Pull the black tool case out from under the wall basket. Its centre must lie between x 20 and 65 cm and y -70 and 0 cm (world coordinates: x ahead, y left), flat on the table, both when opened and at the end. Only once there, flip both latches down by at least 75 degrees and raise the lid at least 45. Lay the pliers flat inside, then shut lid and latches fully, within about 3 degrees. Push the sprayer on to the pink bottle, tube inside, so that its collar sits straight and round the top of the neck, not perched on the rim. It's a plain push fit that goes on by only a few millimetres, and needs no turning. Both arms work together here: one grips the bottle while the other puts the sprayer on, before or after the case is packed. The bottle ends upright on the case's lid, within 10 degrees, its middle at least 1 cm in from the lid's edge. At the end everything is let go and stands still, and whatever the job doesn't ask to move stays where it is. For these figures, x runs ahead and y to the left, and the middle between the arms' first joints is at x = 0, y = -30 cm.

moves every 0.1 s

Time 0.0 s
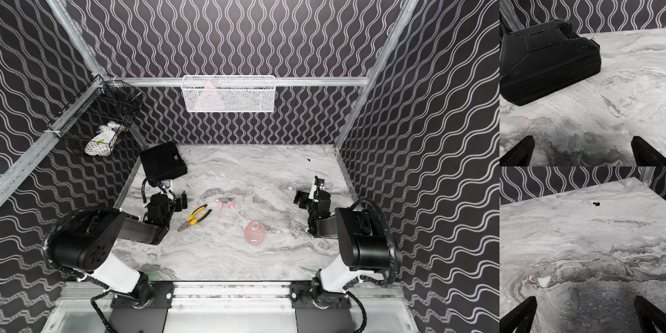C550 R564686369506547588598513486094 L408685360489537592599513506094

L497486519497494497484
L494472539494488494484
L491469551491484493475
L488477548487483493483
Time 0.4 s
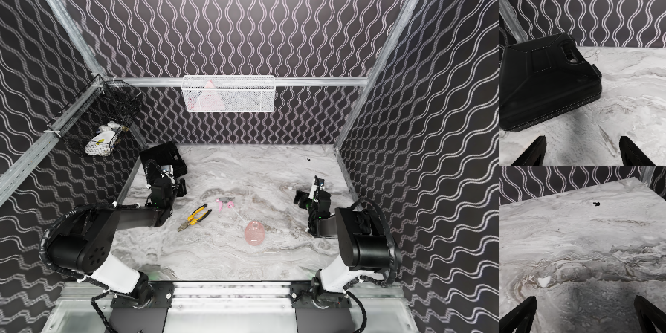C550 R564686369506547588598513486094 L409675375484539591599508514066

L487502525483486495491
L486516519479486496483
L485517520479486496484
L486506523483486496491
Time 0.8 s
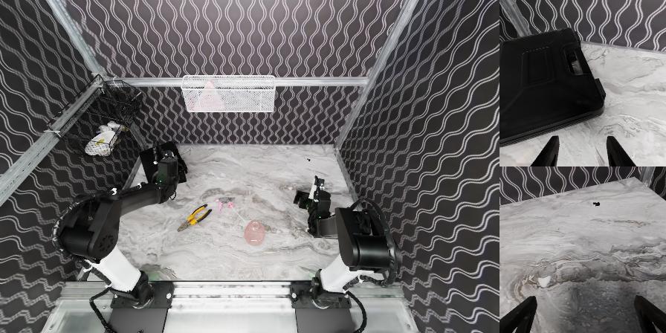C550 R564686369506547588598513486094 L409673385478553582597505523046

L487499528486486495493
L486501528485485495493
L486506525485486496500
L485512525485485496500
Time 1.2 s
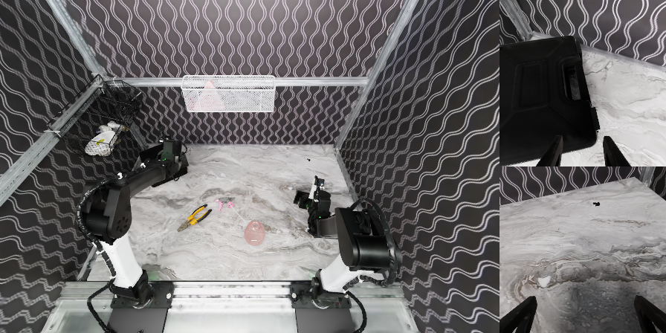C550 R564686369506547588598513486094 L409669398473561574594502533040

L485516524484485495500
L486516522485486496500
L485518522486488496500
L485520520487490496500
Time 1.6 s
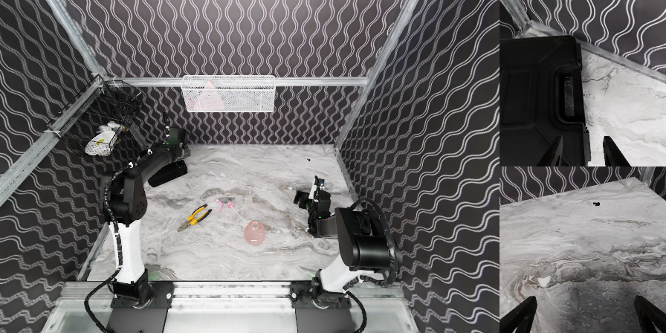C550 R564686369506547588598513486094 L408671409469570565591500542040

L486518514490492497500
L485520511491495498500
L485520508492497499500
L486515513495499500500
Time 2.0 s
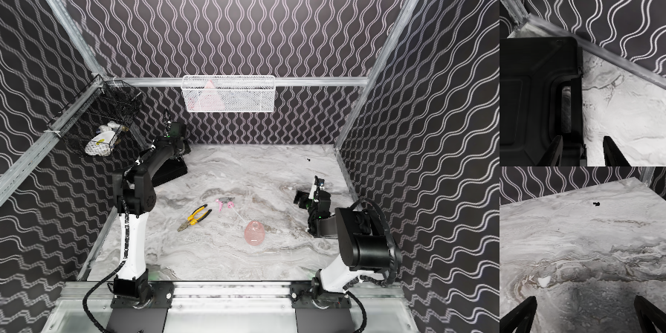C550 R564686369506547588598513486094 L406675415468574560589501546040

L488513508496499500500
L488512506496499500500
L489510507
L489509509
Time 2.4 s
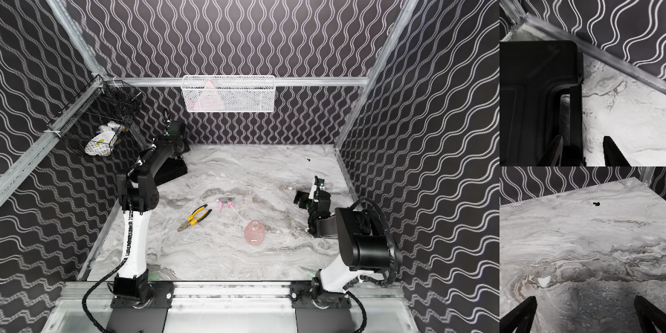C550 R564686369506547588598513486094 L404676418468574559588501547040

L489510507
L489511505
L489510505498500501500
L489510505
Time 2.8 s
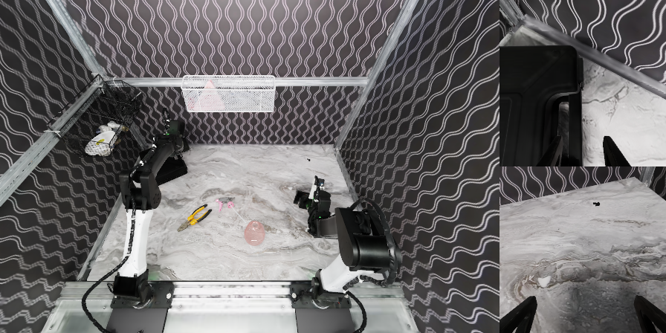C550 R564686369506547588598513486094 L403678420468575559588501547040

L490509504
L491508504
L493507501
L494506500
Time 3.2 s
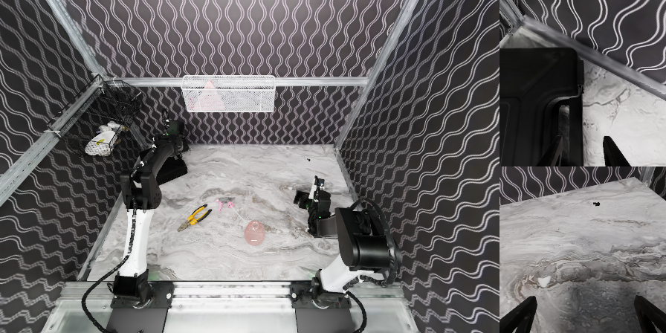C550 R564686369506547588598513486094 L402678421468575559588501547040

L494506500
L494505501
L494505501
L494506500
L494507500
L493507499
L494507499
L494507499
L493507499
L494507499
L493507499
L493507499
L493507499
L494507499
L494507499
L493507499
L494507499
L494507499
L494507499
L493507499
L493507499
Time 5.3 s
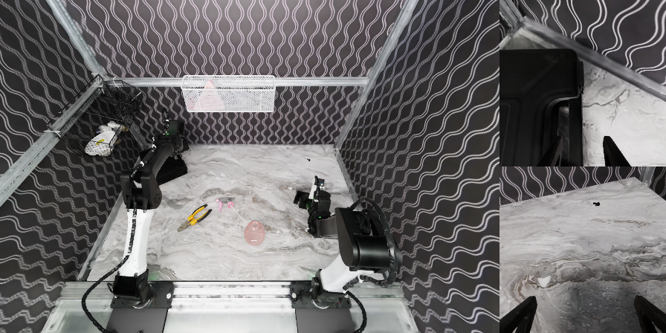C550 R564686369506547588598513486094 L402678422468574559588501547040

L494507499
L495507499
L495507499
L496507500
L490515502497498502500
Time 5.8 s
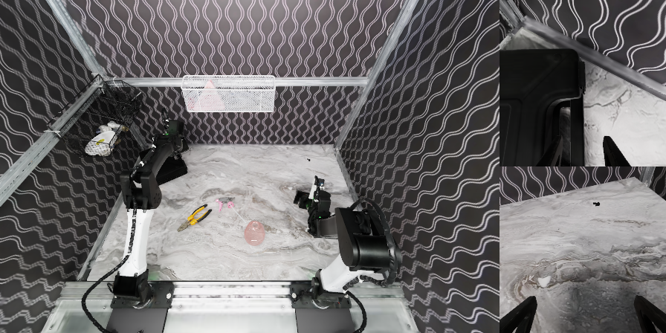C550 R564686369506547588598513486094 L401679422468575558588501547040

L485523506496497503500
L484524508497497503500
L484523506497497503500
L487520502497497502500
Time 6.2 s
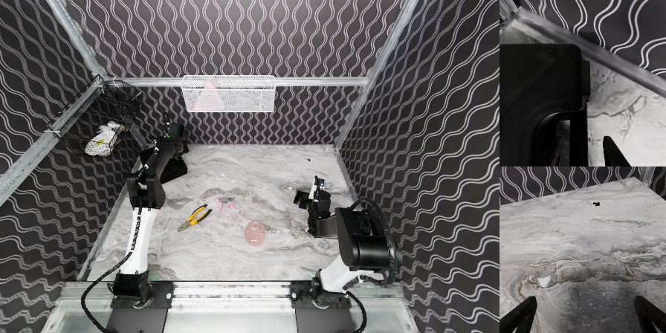C550 R564686369506547588598513486094 L398687425467576556588502548040

L490515502498498502500
L492516502
L492522501
L493526497496499501500
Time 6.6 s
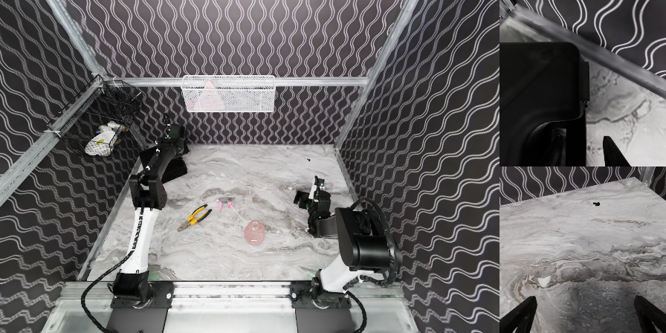C550 R564686369506547588598513486094 L398689426467575557588502548040

L493530494494499501500
L493528492493499501500
L493527492493499501500
L494524491493499501467
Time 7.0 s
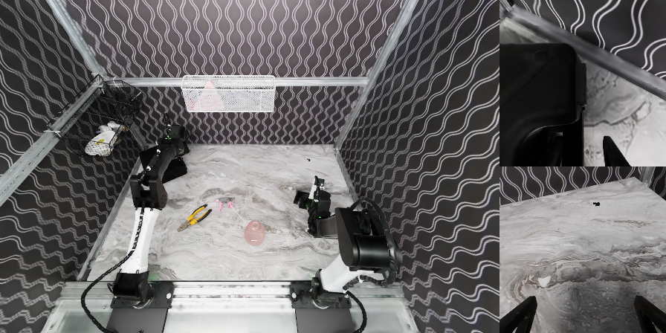C550 R564686369506547588598513486094 L398690427466575557588503548032

L495521490493499500467
L506506494498498500483
L517494497502498501490
L521487499504497501490
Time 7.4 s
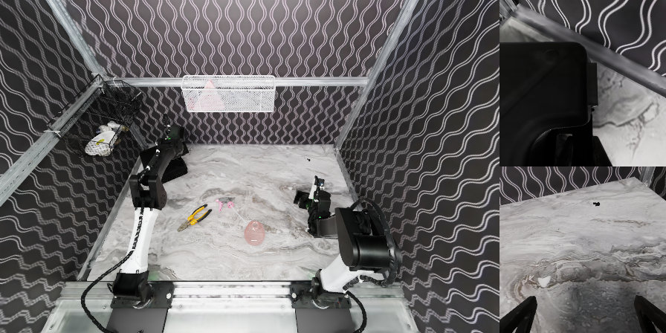C550 R564686369506547588598513486094 L397690426465575556587503549018

L533488497503498501490
L545489495502500501490
L542489495
L545489494502504501490
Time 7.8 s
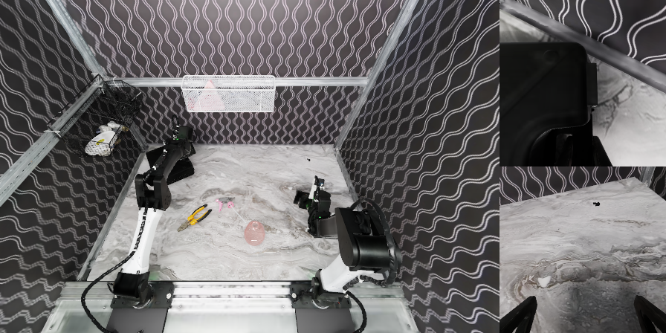C550 R564686369506547588598513486094 L408690425466575557588504547018

L544489493502508500490
L545489492502511499490
L541489495503510499490
L546489495503512499490
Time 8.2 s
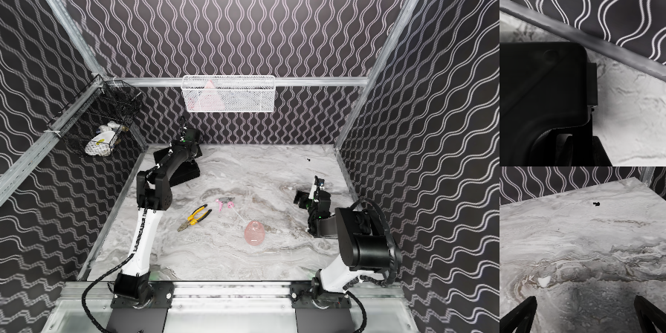C550 R564686369506547588598513486094 L417690422471575559591503541018

L552489494503513499490
L556489492503514499490
L560489491503515499490
L561489490502516499490
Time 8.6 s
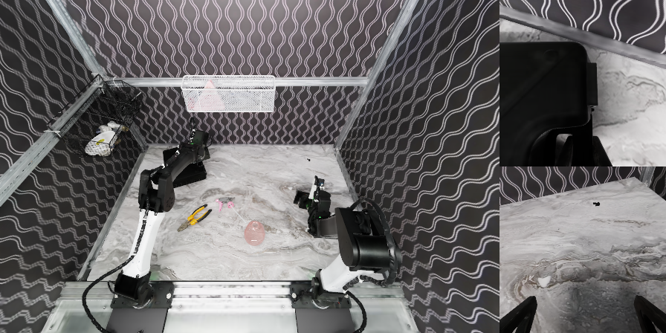C550 R564686369506547588598513486094 L429690420478575562595503530018

L559489490502515499490
L557489489502515499490
L556489488502515500490
L555489487503515500490
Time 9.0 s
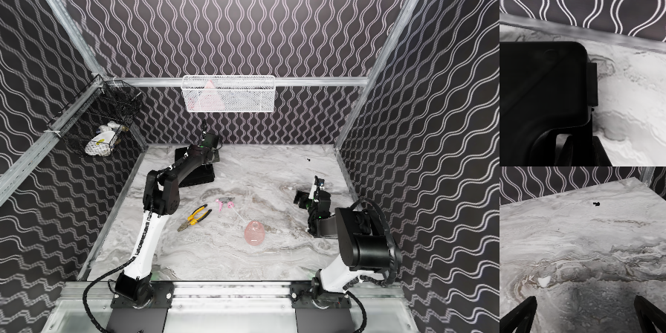C550 R564686369506547588598513486094 L442690417486576564598503519018

L556489486503516500490
L556489484502516499490
L556489485502516499490
L556489484502516499490
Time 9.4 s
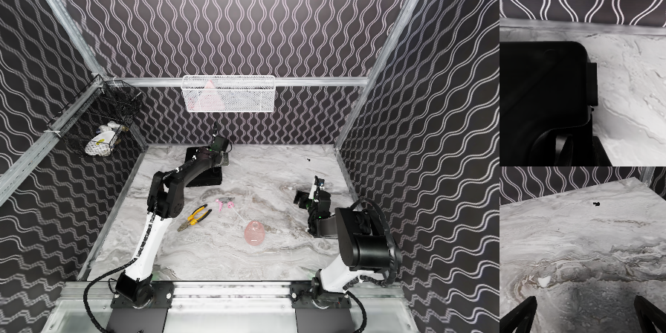C550 R564686369506547588598513486094 L457690413496576565600503504018

L556490483502516499490
L554490483503516499490
L554492484503516499490
L554493484503516499490
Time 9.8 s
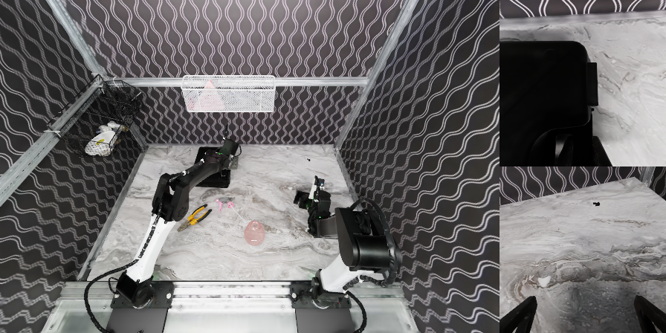C550 R564686369506547588598513486094 L471690409505576565599502489018

L556494485503516499490
L543494490503513499490
L542496489503513499490
L542498488502513500490
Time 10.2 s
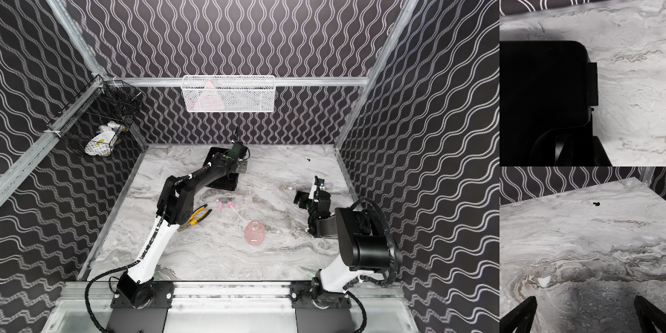C550 R564686369506547588598513486094 L482690405514576563597501477018

L545500485502514500490
L551501480501516501490
L555502474500517501490
L553503474500517501490
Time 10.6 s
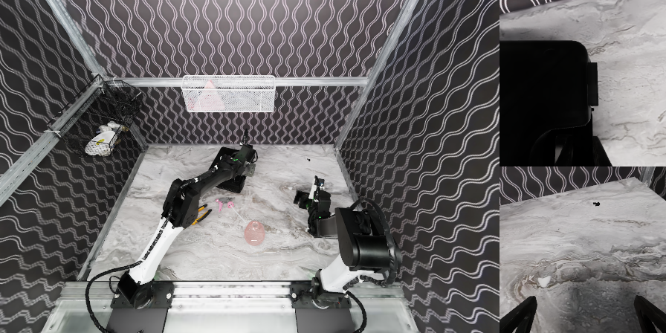C550 R564686369506547588598513486094 L492690401521576562594501467017

L548503475500516501490
L542504476500513501490
L537503479500511501490
L535503480500510501490
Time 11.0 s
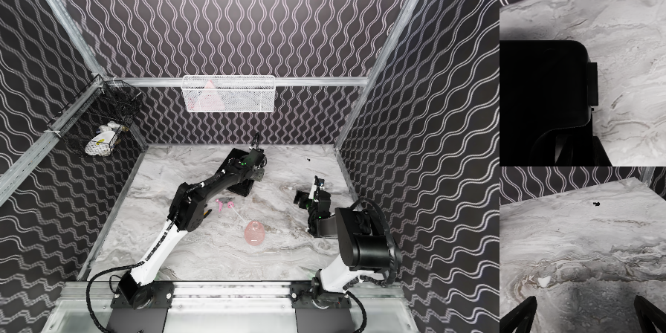C550 R564686369506547588598513486094 L504690395528576558589501455017

L527503484500507501525
L520503488501504501525
L513504492501502501518
L505504497
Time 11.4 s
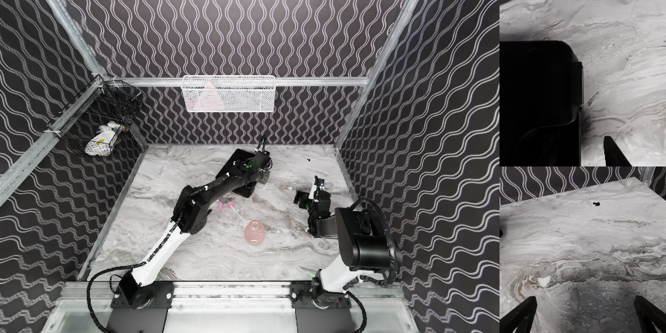C550 R564686369506547588598513486094 L510690392531576557587502451041

R496501505498495499492 L502489496
R491502510497490498492 L500474494501500500500
R488503514495486497495 L499460491502499499500
R488505512495487497500 L499456492503499499500
